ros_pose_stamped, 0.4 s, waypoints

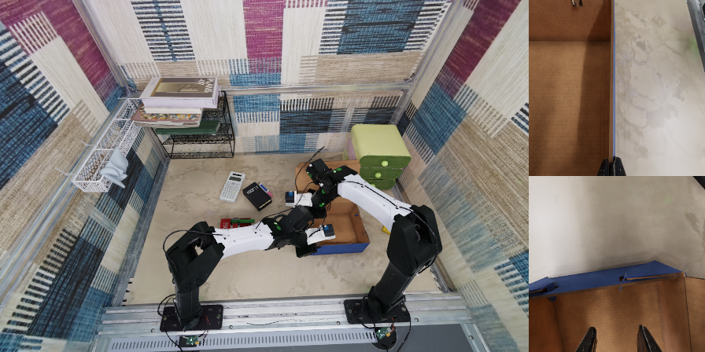R 305 -105 130, 2 33 -94, 99 -15 -3, 32. L 196 -132 95, 1 -71 -71, -100 -2 1, 2. Camera -109 46 883, 63 0 -78, -3 -100 -3
right_pose: {position: {x: 0.3051, y: -0.1053, z: 0.1296}, orientation: {x: -0.748, y: -0.642, z: -0.115, w: 0.121}}
right_gripper: {position: 0.0320}
left_pose: {position: {x: 0.1957, y: -0.1323, z: 0.0946}, orientation: {x: 0.660, y: -0.647, z: 0.271, w: 0.270}}
left_gripper: {position: 0.0024}

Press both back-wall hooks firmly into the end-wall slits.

right_pose: {position: {x: 0.3096, y: -0.0870, z: 0.1241}, orientation: {x: -0.672, y: -0.711, z: -0.156, w: 0.136}}
right_gripper: {position: 0.0324}
left_pose: {position: {x: 0.1958, y: -0.1323, z: 0.0946}, orientation: {x: 0.660, y: -0.646, z: 0.271, w: 0.270}}
left_gripper: {position: 0.0000}
